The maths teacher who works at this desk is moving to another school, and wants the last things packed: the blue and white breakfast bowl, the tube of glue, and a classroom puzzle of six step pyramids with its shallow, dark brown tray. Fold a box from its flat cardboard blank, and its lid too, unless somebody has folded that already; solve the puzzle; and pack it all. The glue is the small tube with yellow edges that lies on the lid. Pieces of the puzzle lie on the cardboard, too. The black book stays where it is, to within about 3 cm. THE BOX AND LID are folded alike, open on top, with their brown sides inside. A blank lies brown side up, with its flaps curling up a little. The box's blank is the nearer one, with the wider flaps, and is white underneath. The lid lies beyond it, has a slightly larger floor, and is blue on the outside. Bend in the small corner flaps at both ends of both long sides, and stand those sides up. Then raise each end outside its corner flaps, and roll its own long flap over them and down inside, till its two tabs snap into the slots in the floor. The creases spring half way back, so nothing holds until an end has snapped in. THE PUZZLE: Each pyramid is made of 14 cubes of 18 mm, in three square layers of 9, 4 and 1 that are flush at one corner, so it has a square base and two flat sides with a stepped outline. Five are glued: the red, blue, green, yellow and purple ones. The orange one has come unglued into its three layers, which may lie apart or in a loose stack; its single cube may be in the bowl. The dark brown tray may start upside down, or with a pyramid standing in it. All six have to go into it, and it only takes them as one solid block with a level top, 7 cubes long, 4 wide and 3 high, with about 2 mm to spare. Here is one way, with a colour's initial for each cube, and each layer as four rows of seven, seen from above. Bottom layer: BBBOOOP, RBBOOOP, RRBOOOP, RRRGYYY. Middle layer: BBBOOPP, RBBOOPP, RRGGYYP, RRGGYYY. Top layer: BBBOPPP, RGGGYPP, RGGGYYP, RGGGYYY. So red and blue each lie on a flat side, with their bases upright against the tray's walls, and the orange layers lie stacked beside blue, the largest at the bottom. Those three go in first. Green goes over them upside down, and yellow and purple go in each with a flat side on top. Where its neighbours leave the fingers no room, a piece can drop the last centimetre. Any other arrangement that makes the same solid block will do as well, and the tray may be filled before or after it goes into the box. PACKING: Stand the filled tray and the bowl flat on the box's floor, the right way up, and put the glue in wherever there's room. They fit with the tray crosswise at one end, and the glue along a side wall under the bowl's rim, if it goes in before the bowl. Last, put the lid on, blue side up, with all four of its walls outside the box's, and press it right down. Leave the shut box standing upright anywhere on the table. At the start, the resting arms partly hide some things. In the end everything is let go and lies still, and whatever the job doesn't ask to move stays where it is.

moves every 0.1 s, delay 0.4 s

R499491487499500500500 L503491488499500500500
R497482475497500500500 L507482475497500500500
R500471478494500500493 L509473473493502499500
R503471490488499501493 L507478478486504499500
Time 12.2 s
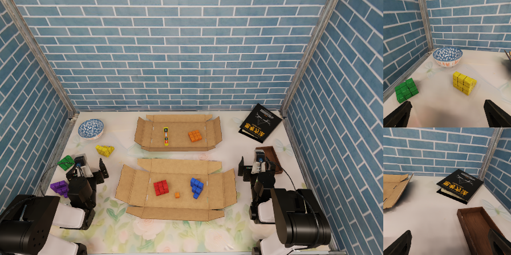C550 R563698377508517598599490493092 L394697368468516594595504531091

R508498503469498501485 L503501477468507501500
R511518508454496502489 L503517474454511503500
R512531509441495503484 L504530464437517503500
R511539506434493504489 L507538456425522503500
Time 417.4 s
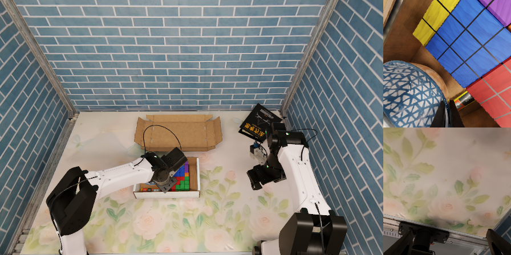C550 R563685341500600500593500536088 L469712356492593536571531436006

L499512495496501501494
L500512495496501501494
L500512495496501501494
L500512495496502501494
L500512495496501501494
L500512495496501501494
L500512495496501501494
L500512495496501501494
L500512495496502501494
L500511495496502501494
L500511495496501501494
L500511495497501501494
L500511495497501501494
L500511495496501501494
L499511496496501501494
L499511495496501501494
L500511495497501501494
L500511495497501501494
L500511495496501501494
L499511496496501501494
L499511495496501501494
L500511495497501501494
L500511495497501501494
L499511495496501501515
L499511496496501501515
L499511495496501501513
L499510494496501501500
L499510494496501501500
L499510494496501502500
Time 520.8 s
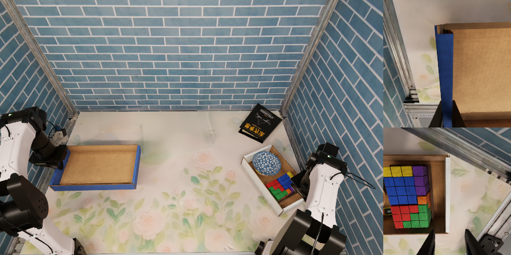C550 R597693332516598506547498412035 L379681351500600497600500504008

R507540502 L500495500
R509538506 L500494500
R511529510505500498500 L500495499
R511525511506500497500 L500495499
R509522509505499498500 L500495499
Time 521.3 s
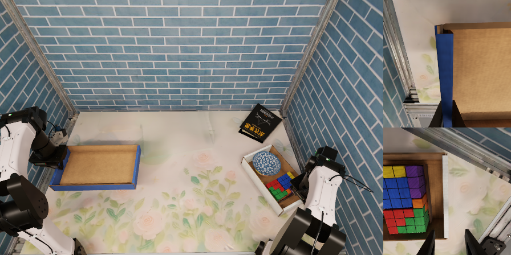C550 R597698331515599504546497411035 L379681351500600497600500504008

R508521508504499498500 L500495500
R507513507504499498500 L500495499
R505506506503499498500 L500495500
R506497507504500497500 L500496500
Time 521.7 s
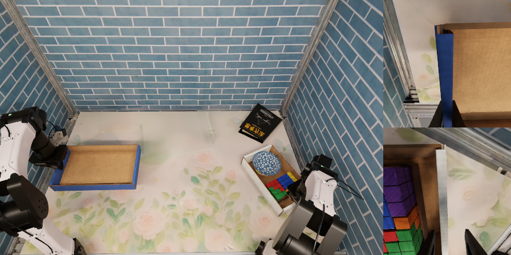C550 R598710332514599504545497411035 L379681351500600497600500504008

R507492507504501497500 L500497500
R506492506504501497500 L500497500
R506493505503501497500 L500497500
R506493505503500497500 L500497500
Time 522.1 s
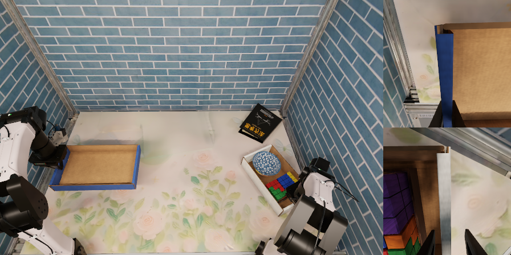C550 R599713333515599506545498411035 L379681351500600497600500504008

R506493505503501497500 L500497500
R507493505503501497500 L500497500
R507493505503501497500 L500497500
R507493505503501497500
R506493505503501497500
R506493505503501497500
R506493505503501498500
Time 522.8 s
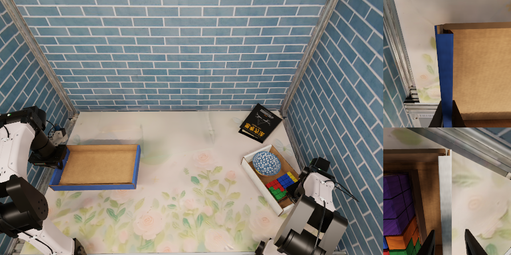C550 R600713333515599506545498411035 L380680351499600498600501504008

R506493504503501498500
R505493504503501498500
R504495504503500498500
R504495503503500498500
R504495503503500498500
R504495503503501498500
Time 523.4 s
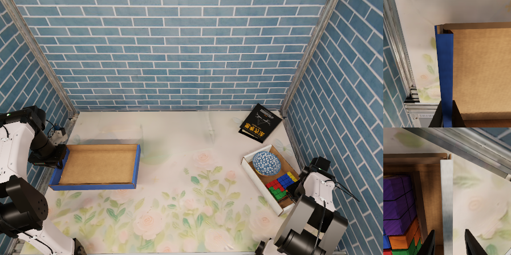C550 R600713333516599507545499411035 L379680351499600499600501504008

R504495503502501498500
R504495503502501498500
R504495503
R504495503
R504495503
R504495503
R503495502
R502496501
R502498500
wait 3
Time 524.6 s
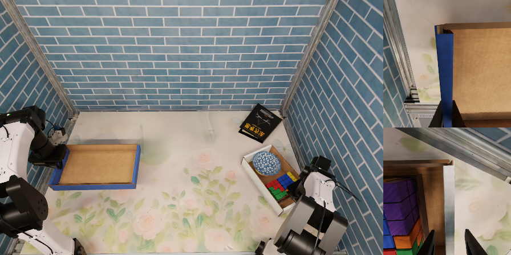C550 R601712334517598508545500411035 L379680351499600499600501504008

R501499500501500500491
R501499500501500500491
R500499500500500500482
R499500500500500500482
R499500500500499500485
R499500500500499500490
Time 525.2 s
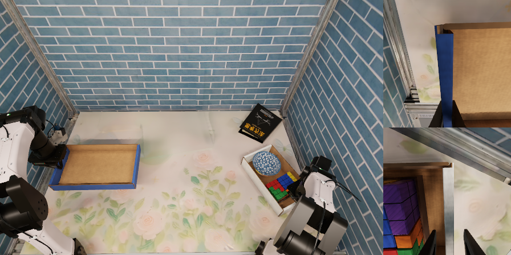C550 R601711334517598509544500410028 L379680351499600499600501504008

R500500499499500500492
R500500499500500500495
R500500499500500500495
hold
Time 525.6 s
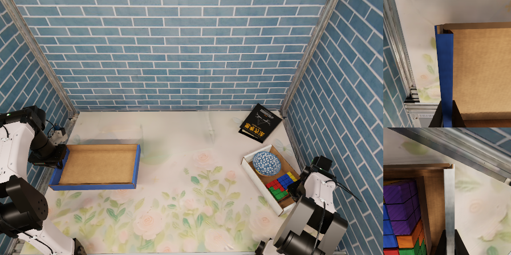C550 R601711334517598509545501411008 L379680351499600499600501504008

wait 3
R484503503499496501493
R469505508497491501492
R461504513497488501493
R456504518498485502492
R458501520499484502492
R461498522499485501493
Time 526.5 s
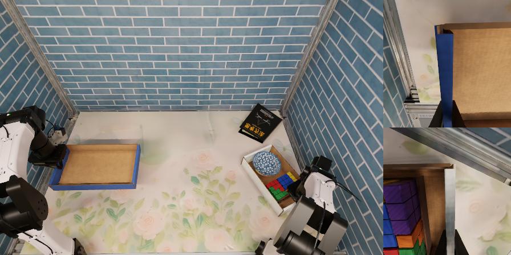C550 R600711335519598508546499411008 L379680351499600499600501504008

R461498523499484501492
R462498524499484501492
R462499525499485501493
R461500524499485501492
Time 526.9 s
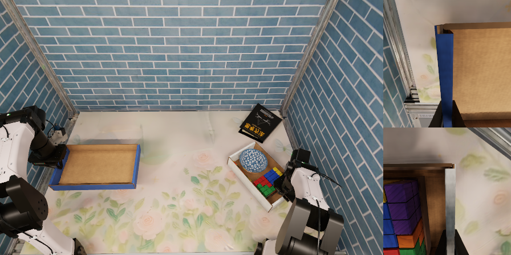C550 R588711342518598511559499419008 L379680351499600499600501504008

R460500524499486501493
R460500524499486501493
R459500523499486501493
R459500522499487501492
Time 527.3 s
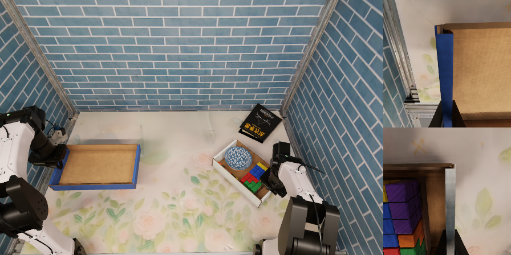C550 R576711349516598513570498429008 L379680351499600499600501504008

R458500521499487501492
R458500521498487501493
R458501521498488502492
R458501521498488502492
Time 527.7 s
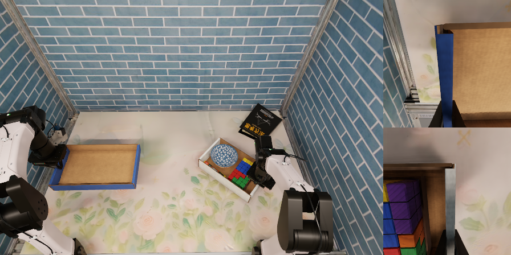C550 R565710355515598515579497439008 L379680351499600499600501504008

R457502520498488502493
R456502519498488502492
R455502518498487501492
R455502518498487501492
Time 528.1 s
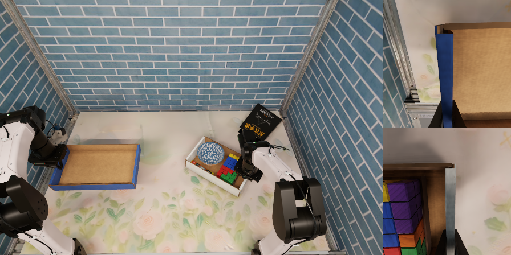C550 R553710362513598517586497449008 L379680351499600499600501504008

R454502518498486501492
R455502518498486501493
R454502518498485502492
R454502518498485502492
